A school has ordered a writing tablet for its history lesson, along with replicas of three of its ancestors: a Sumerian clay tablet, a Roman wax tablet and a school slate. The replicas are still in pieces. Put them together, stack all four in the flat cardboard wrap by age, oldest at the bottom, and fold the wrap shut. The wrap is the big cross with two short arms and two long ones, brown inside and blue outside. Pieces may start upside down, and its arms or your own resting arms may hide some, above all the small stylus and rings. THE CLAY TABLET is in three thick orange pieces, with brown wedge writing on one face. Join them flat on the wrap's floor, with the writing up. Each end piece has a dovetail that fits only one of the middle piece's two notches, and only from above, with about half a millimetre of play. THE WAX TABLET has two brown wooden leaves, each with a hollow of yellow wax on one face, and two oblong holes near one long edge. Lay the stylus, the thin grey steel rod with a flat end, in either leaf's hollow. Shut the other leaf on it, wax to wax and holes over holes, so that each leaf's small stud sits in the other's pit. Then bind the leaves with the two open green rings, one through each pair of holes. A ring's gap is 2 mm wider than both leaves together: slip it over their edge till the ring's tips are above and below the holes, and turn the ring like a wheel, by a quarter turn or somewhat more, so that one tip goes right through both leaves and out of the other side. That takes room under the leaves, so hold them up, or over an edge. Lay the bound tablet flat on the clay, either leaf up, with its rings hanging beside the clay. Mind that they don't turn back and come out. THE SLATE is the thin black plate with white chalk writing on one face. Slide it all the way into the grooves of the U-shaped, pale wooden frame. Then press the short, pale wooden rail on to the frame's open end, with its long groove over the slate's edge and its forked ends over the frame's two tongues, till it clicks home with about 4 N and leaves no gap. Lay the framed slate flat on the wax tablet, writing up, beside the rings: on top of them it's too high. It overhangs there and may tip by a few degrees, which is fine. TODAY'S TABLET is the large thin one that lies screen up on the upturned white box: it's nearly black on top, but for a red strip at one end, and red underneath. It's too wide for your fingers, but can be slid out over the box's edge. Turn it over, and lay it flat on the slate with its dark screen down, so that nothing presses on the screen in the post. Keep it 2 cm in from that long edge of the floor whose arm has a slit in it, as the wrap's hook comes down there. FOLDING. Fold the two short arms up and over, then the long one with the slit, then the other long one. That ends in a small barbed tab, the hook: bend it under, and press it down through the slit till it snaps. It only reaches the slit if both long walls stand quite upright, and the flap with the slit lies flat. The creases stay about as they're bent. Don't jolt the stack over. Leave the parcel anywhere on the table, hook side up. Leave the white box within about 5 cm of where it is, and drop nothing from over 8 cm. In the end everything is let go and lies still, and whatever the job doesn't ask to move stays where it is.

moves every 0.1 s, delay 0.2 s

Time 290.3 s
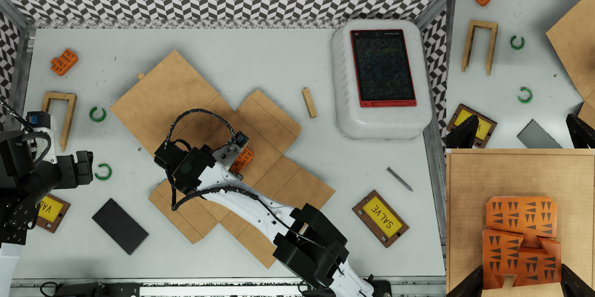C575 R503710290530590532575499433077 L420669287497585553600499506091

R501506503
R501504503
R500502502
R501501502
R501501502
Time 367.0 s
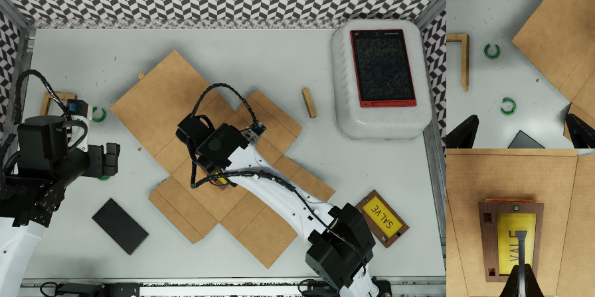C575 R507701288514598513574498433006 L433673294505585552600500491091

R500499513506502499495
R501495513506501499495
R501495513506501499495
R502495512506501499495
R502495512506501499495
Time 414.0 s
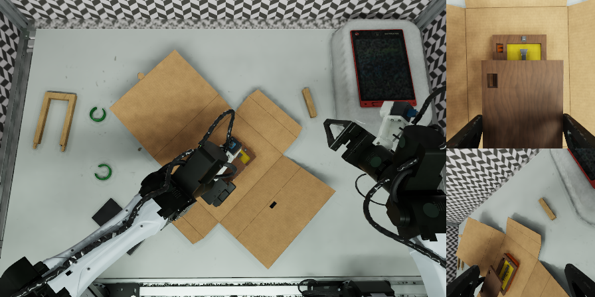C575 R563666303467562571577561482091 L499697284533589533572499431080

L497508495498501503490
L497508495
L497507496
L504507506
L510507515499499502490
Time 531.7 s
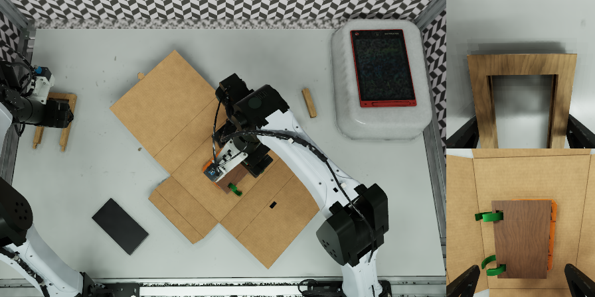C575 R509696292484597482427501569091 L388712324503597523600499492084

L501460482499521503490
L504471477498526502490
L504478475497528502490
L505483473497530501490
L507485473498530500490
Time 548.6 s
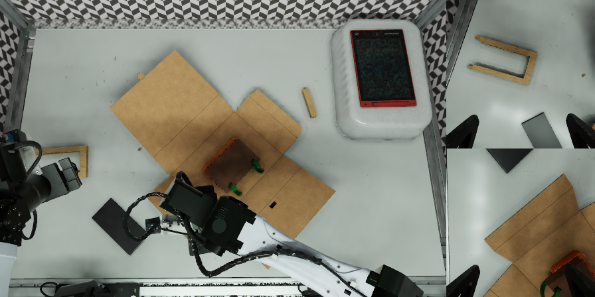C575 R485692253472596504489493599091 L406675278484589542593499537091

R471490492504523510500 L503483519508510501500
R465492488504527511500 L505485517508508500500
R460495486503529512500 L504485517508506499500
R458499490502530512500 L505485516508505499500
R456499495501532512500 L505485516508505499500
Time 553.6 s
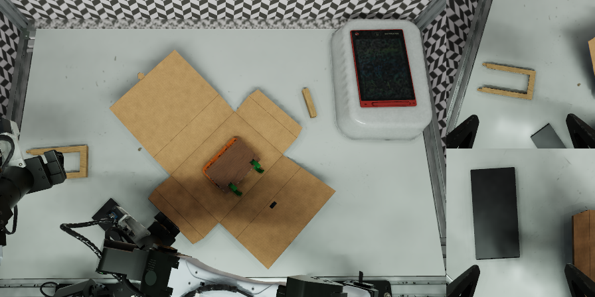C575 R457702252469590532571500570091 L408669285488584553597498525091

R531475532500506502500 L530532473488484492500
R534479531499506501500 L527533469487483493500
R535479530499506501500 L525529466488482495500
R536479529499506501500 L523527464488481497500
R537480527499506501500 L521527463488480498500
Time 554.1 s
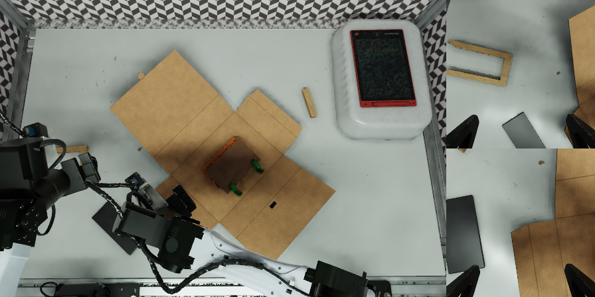C575 R466695267471588537579501561091 L424677281493590544594490534091

R538480525499506501500 L517527460489479501500
R539480524499506501500 L514527457490478503500
R540481523499506500500 L511527455491478504500
R541481522499506501500 L505524454493477507500
R543482520499506501500 L501523453496476509500
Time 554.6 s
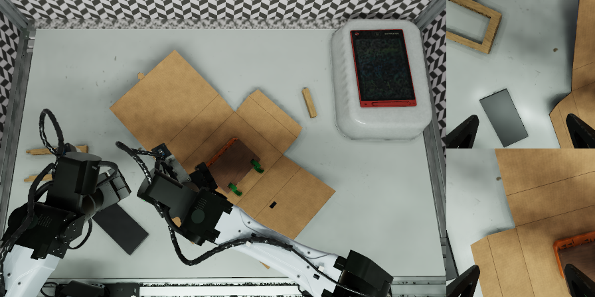C575 R479690280474588541586501551091 L438685270491594533587491548091

R543483518499505501500 L498521453497476510500
R543482517499506501500 L491520456501477511500
R543483516499506501500 L485517459504477513500
R541484513499505501500 L481515463505479513500
R532488506498503501500 L479510473505482512500
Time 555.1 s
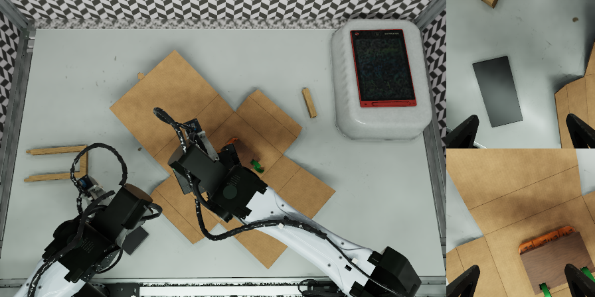C575 R493685291479587544591502540091 L445692256482594530578495563091

R527489503498502501500 L475510483504485510500
R524491500498501501500 L475511489503489510500
R524491500499501501500 L476513491501493509500
R523491500499502501500 L479511493501495509500
R520490499 L482510495501497508500
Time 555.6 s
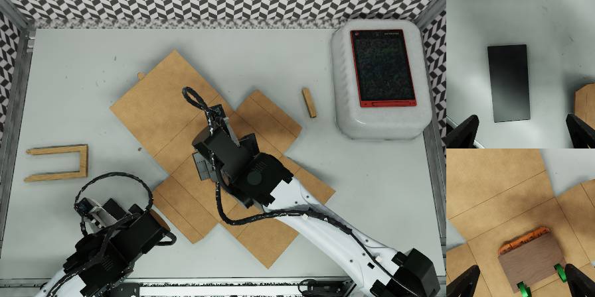C575 R503683296482587545594502534091 L444696251473592530568496573091

R517491498 L482509495501497508500
R516492497499500501500 L482509495500498508500
R515493497 L482509494500498508500
R515493496499500501500 L483508494500498508500
R515493496 L482508494499498508500
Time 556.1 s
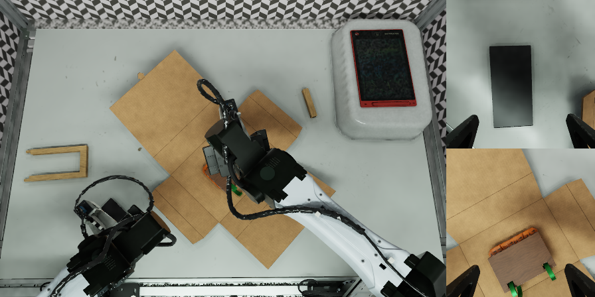C575 R507682298483587546595502531091 L443698251473591531567495574091

R512493496 L482507494499498508500
R510493495 L483506493499498508500
R508494494 L482505493499499509500
R507494494 L482505493499499509500
R507494494 L482505493499499509500
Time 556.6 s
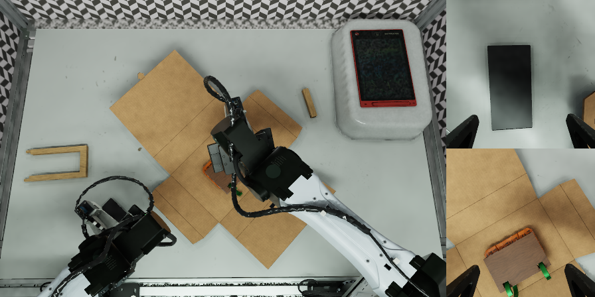C575 R509682298483587547595502530091 L443699251473591532567494574091

R507494494 L482505492498499508500
R507494494 L482505492498498508500
R507494494 L482505492498498508500
R506494495 L483505492498499508500
R504497496 L483505492498499508500
R501500497 L483505492498499508500
R501503498 L482505492498499508500
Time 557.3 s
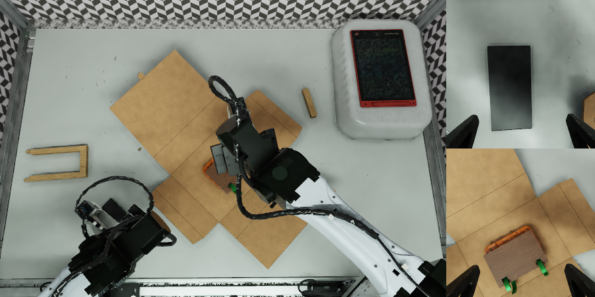C575 R511679297481587546595504531091 L443699251473591532567494574091

R501502499 L482505492498499509500
R500502499 L484503493499499508500
R500502499 L486501494499499507500
L486502494499499507500
L486502494498499507500
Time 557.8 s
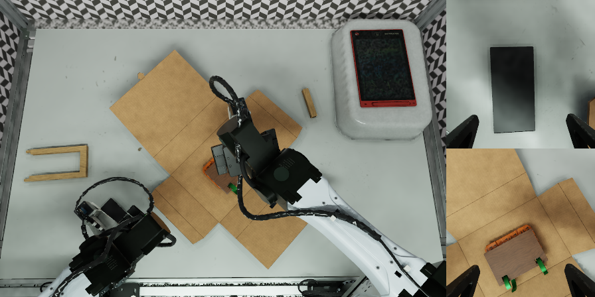C575 R511680297481587546595504532091 L442700251471590532567495574091

L486502494498499506500
L486502494498499506500
L487502493498499506500
L487502493498499506500
L487502493498499506500
L487502493498499506500
L487502493498499506500
R487503494499498499500 L486497503496503504500
R473505487499495499500 L485493512493506502500
R463507483499492499500 L488488521491510499500
R455508480500491499500 L493481529493516495500
R456507481500492500500 L495479534495520494500
R459506484501494500500 L494480533497522494500
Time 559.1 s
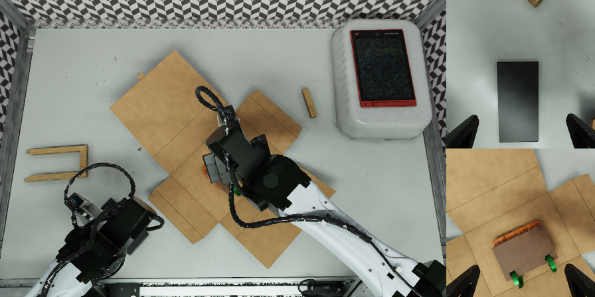C575 R503682291479588542592503540091 L437697257472592527567499574091

R460505484501494500500 L491479532499523495500
R460506482501494500500 L488478532501523496500
R462506481501494500500 L487477532503523497500
R463507479501494500500 L484475532505523499500
R463507477501494500500 L482474531507522500500
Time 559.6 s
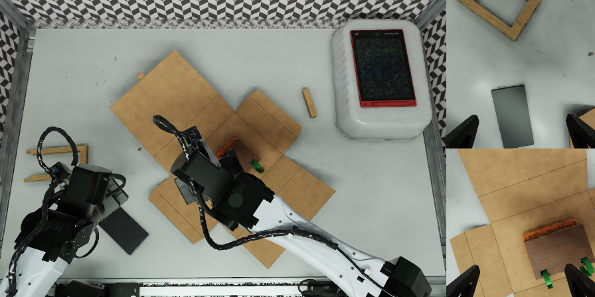C575 R488685281474589538586503551091 L429689268482594529579496562091

R464507478502494500500 L481474530508521501500
R464508476502494500500 L479472528509520503500
R465508474502494500500 L476471527509520504500
R465508475502495500500 L475471526510519505500
R465508473502495500500 L473470524511519507500
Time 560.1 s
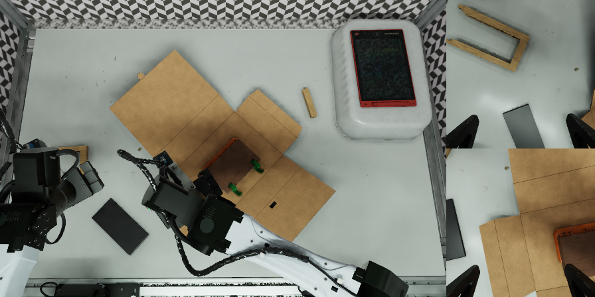C575 R477688269471589534580502560091 L418681276486592538588494546091

R466508472502495500500 L473469523511519508500
R469509472502495500500 L473468522511518509500
R471509470502495500500 L483475519510514507500
R471510468502495500500 L494483515508511504500
R472510469502495500500 L502489511506508502500
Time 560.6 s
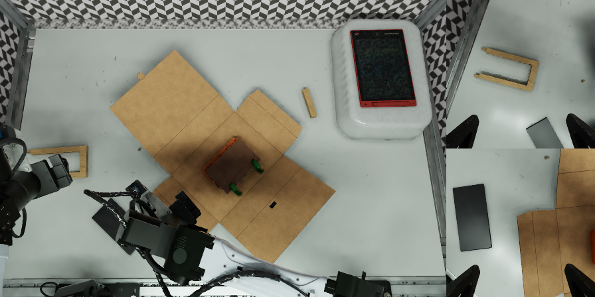C575 R466691256468590531573502569091 L404672281484587547594500533091

R473511469502495500500 L503490510505506500500
R476511473502496500500 L503490510505504500500
R479510477502497500500 L502490510505503500500
R481508481502497501500 L502490510505503500500
R484506486 L502490510505502500500
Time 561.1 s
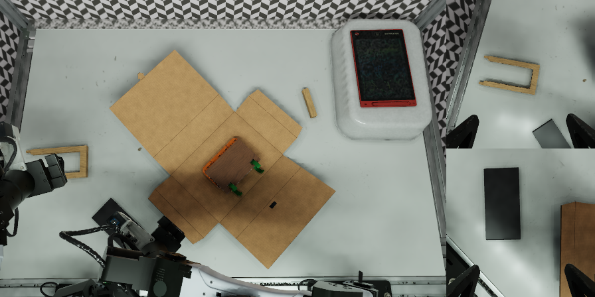C575 R458695242467590528566501575091 L404672281485586548596501528091

R486508493 L502490509505502500500
R485510499 L501490509505502500500
R486512501 L501490509505502500500
R486512502502501501500 L501490509505502500500
R486510502 L501490509505502500500
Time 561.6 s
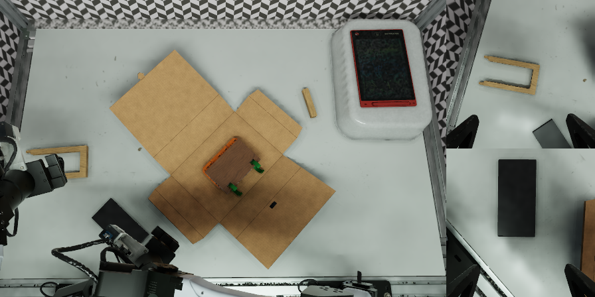C575 R456698239467590527564501577091 L404672281485586548596501528091

R486509502 L501490509505502500500
R486509501 L501490509505502500500
R488507501 L501490509505502500500
R489505501 L501491509505502500500
R490503501 L501494507504501500500
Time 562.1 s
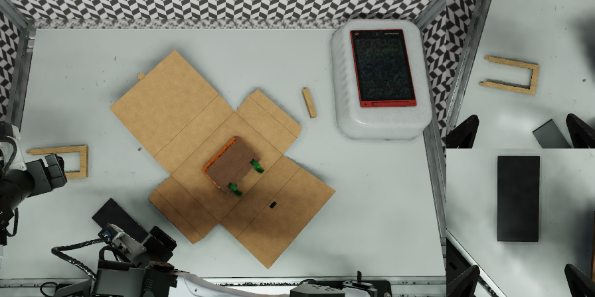C575 R454701239467591527564500577091 L405671282485586549596501527091

R490502501 L501497504
R491502501 L501498502
R493502500 L501499501
R494502500
R494502500
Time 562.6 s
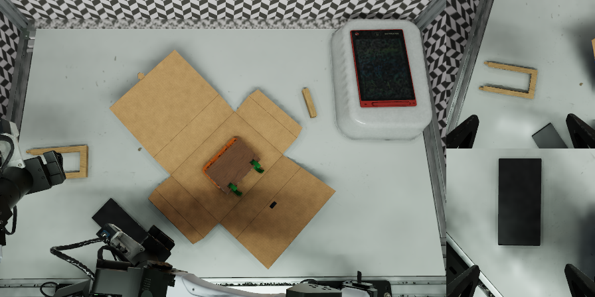C575 R453701239466590527564501577091 L404670283486585551596500527091

R494502500
R494502499
R495502499
R496502499
R497501500
R497501500
R497501500
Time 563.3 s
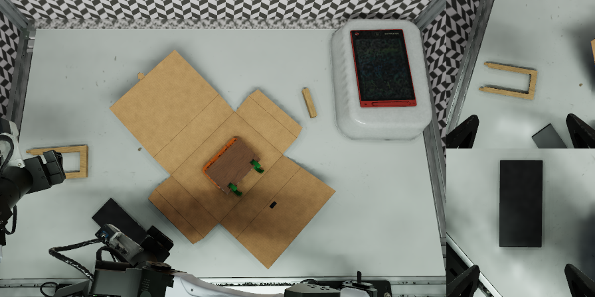C575 R452702239466590528564500577091 L404669284486584552596500527091

R497501500
R497501500
R497501500
R498501500
hold
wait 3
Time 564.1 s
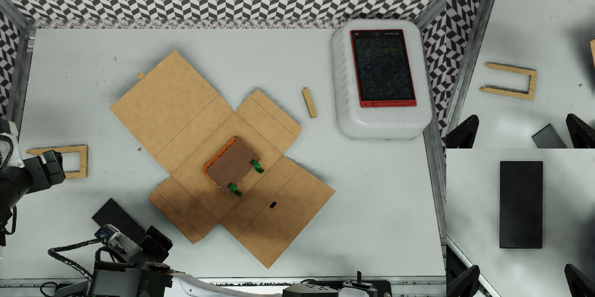C575 R452702239466589529564500577091 L404669284486584552596500527091

R506496512500502501500
R513492525500505501500
R519489537500507501500
R519489533500506500500
R522483533500506501500 L512509497497498497500
R523477530500505502500 L525517494495495494500
R528475532500506502500 L534524491492492492500
R523479524500504502500 L522519490493491494500
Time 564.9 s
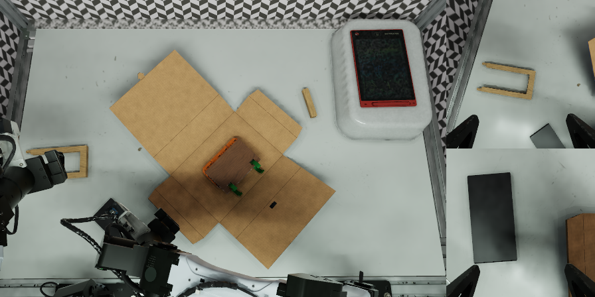C575 R456701251469589532571500570091 L409671284489585552597497526091

R526481526500504501500 L518519485492488495500
R529483525499504500500 L518522481491486496500
R532482529499505500500 L525527477489486496500
R526483522499504501500 L516520481491488497500
R529483522499504501500 L512519479492486499500
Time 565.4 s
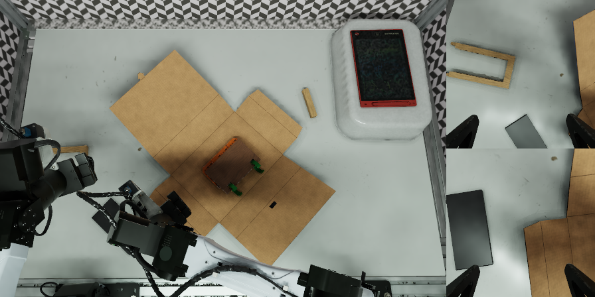C575 R463696263470589535577501564091 L423679281494589544594490533091

R531484520499504500500 L514520476492484500500
R536483524499505500500 L520526471490484501500
R529484518499504501500 L511519477492486501500
R531484518499504501500 L506518475493484503500
R533485517499504501500 L506520471493483505500
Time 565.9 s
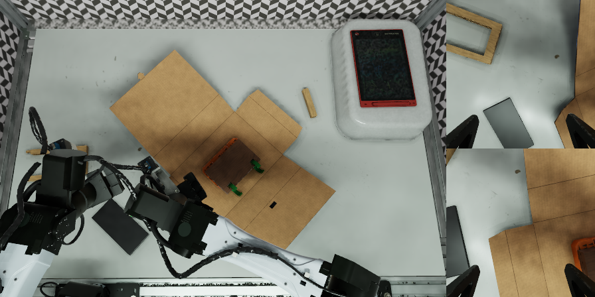C575 R472692274473588539583501556091 L434686274494593536590489543091

R538484521498505500500 L511524464492483506500
R531486516498504501500 L503518472494485506500
R532485516499504501500 L497516471496483508500
R535486513499504501500 L497517467498482510500
R540485516499505500500 L500520460499481511500
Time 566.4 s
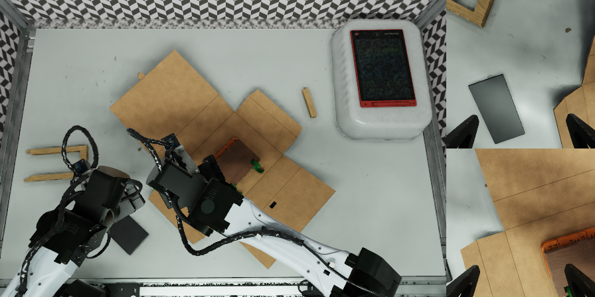C575 R482689283475588542588502548091 L441693265489595530583493556091

R545483519499507501500 L495519460502480512500
R547483519499507501500 L487516463506479513500
R544487513499506501500 L483512468509480513500
R533490506498503500500 L481506478508483512500
R528491502498502500500 L480501489506486510500
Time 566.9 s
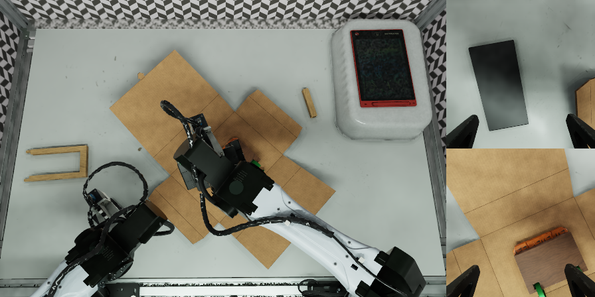C575 R496684293479587545592502538091 L446701251478593529575497566091

R525492501498501500500 L480497496503490509500
R526492500499502501500 L480498497501494510500
R525492500 L481498496500497510500
R521492499499501501500 L482498496499498510500
R516492499 L482499496499499510500
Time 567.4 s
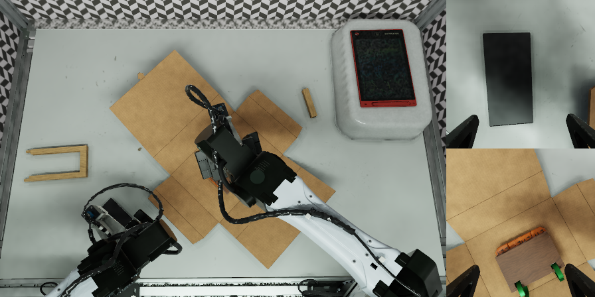C575 R504683296482587546594502533091 L446701249474591532567493574091

R515494498499500501500 L482499496498499510500
R516493498499500501500 L482499496498499510500
R517493497499501501500 L482499496498499510500
R516493497 L482499496498500510500
R513495496 L482499496498500510500
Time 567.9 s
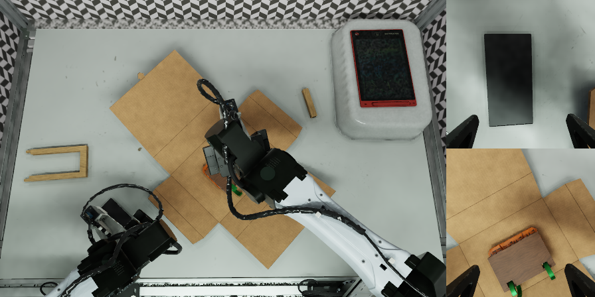C575 R507681298483587547595502531091 L446701249474591532567493574091

R511496495 L483499496498500510500
R509497494 L483499496498500510500
R509497493 L483499496498500510500
R509497493 L482499496498500510500
R509497493 L483499496498500510500
R509496494 L483499496498500510500
R508496494 L483499496498500510500
R507496495 L482499496498500510500
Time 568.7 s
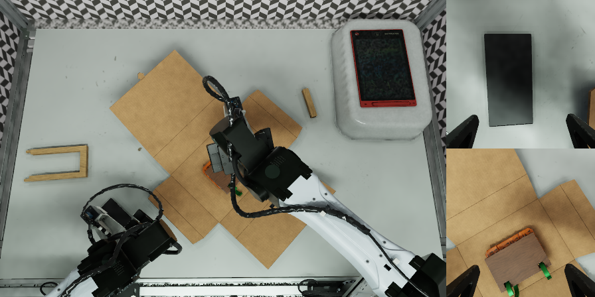C575 R509681298483587547595502530091 L446701249474591532567493574091

R505497496 L483499496498500510500
R505498496 L485499496498500509500
R505498496 L486499496498500508500
R505498496 L487499496498500508500
R505498496 L487499497499500507500
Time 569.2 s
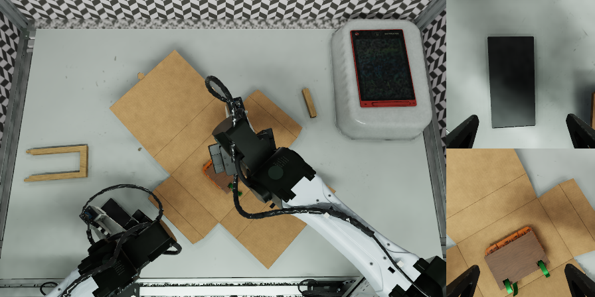C575 R509681298483587546595503530091 L445701249472591532567495574091

R504498497 L488499497499500507500
R502498498 L488499497499500507500
L488500497499500507500
L488500497498500507500
L488500497498500507500
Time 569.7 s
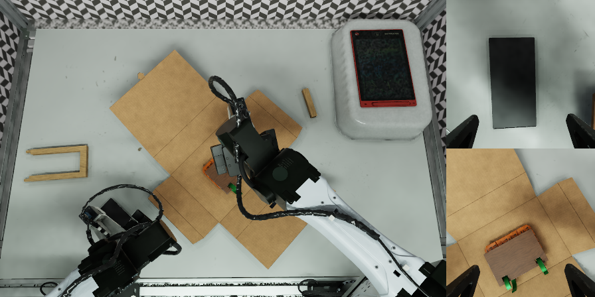C575 R511680297482587546595503531091 L445701249472590532567495574091

L488499497498500507500
L489499497498500507500
L489499497498500507500
L489499497498500507500
L489499497499500506500
L489499497499500506500
L490499497499500505500
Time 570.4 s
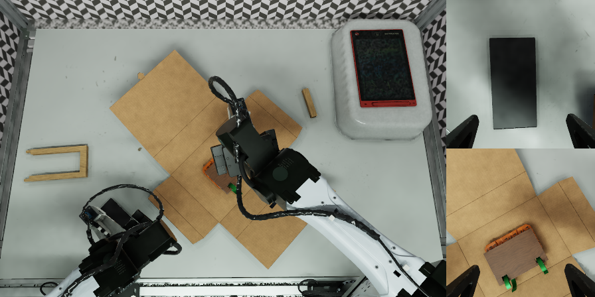C575 R511680297482587546595503531091 L444701249471590531567496574091

L491499498499500505500
L492499498499500505500
L484495506493499501500
L476490514488497497500
L472486518487499493500
L481484517489505490500
